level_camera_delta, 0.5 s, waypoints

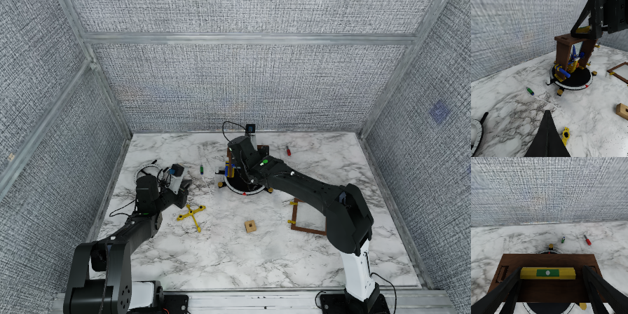R 53 687 594, 5 49 87, 100 -2 -5, 85. L -164 744 485, 53 36 77, 82 1 -57, 0. Camera 885, 0 78 63, 100 0 0

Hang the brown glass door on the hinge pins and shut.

R511469463493496486499 L500500500
